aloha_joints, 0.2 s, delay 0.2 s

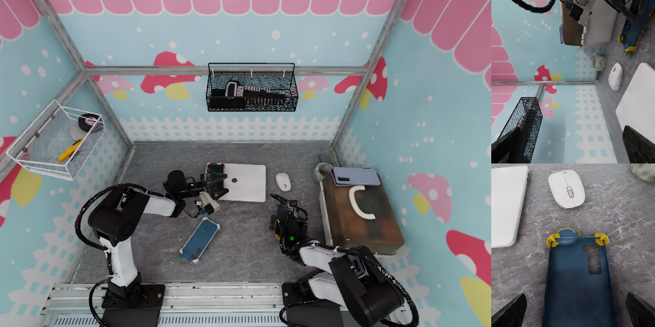R joints 25 71 10 18 24 23, 277 -253 41, 78 -9 -62, -14 -99 -3, 99. L joints -23 112 48 64 55 90, 361 2 173, 20 -98 -1, -1 0 -100, 100. Camera -115 -71 896, 63 -1 -78, -1 -100 1
[-0.407, 1.962, 0.835, 1.122, 0.963, 1.574, 1.00, 0.434, 1.238, 0.176, 0.323, 0.423, 0.393, 0.99]

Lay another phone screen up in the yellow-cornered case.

[-0.407, 1.962, 0.835, 1.122, 0.963, 1.574, 1.00, 0.403, 1.146, 0.735, -0.572, 0.544, 0.726, 1.00]
